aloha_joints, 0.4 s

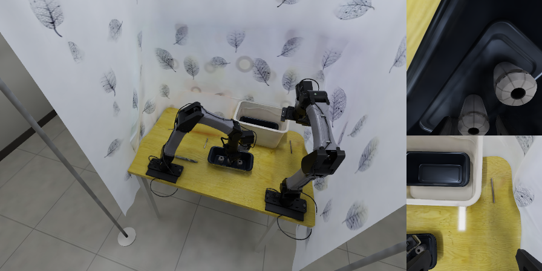R joints 16 77 99 -85 8 13, 269 -272 309, 45 0 -89, 2 -100 1, 92. L joints -67 115 83 -58 1 -17, 150 -11 41, 0 -1 -100, -77 -64 0, 50. Camera -570 -74 998, 65 21 -73, 31 -95 0
[-1.163, 2.001, 1.456, -1.008, 0.012, -0.293, 0.54, 0.278, 1.339, 1.725, -1.490, 0.133, 0.232, 1.00]

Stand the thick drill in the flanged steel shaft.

[-1.162, 1.997, 1.473, -1.030, 0.012, -0.291, 0.55, 0.278, 1.339, 1.725, -1.490, 0.133, 0.232, 1.00]
